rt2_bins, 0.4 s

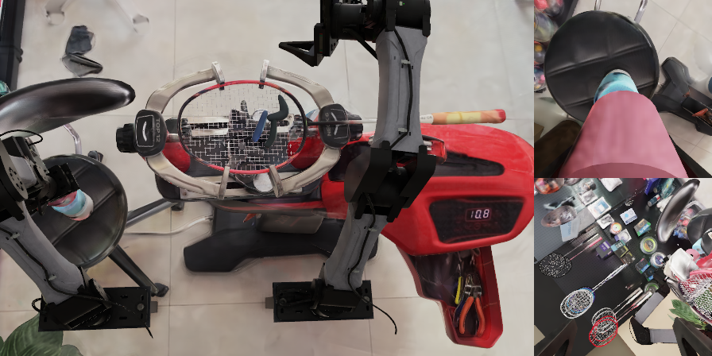R 476 -126 1219, 27 89 -38, -60 -15 -79, 91. L 278 374 786, 18 4 -98, 48 -88 5, 78. Camera -3 2 1932, 26 -12 -96, -3 -99 11

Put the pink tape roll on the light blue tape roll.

0 129 128 130 129 126 128 1 128 128 129 127 128 129 82
